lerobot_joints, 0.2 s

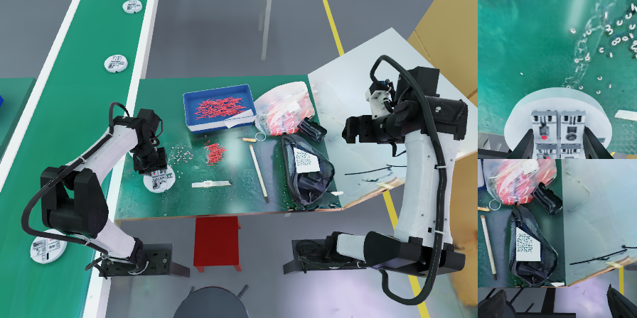R joints -13 78 99 -85 -6 -11, 274 -353 299, 45 1 -89, -1 -100 -1, 92. L joints -10 97 71 -67 1 -23, 281 260 80, -5 0 -100, 24 -97 -1, 43. Camera -82 -19 855, 46 0 -89, -3 -100 -1
{"right_j1.pos": -13.2, "right_j2.pos": 78.3, "right_j3.pos": 99.0, "right_j4.pos": -85.4, "right_j5.pos": -6.0, "right_j6.pos": -10.8, "right_grip.pos": 100, "left_j1.pos": -9.8, "left_j2.pos": 97.3, "left_j3.pos": 71.0, "left_j4.pos": -67.1, "left_j5.pos": 1.0, "left_j6.pos": -23.2, "left_grip.pos": 47}

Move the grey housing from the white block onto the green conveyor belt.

{"right_j1.pos": -13.2, "right_j2.pos": 78.3, "right_j3.pos": 99.0, "right_j4.pos": -85.4, "right_j5.pos": -6.0, "right_j6.pos": -10.8, "right_grip.pos": 100, "left_j1.pos": 5.5, "left_j2.pos": 95.2, "left_j3.pos": 71.8, "left_j4.pos": -67.6, "left_j5.pos": 0.7, "left_j6.pos": -3.0, "left_grip.pos": 35}
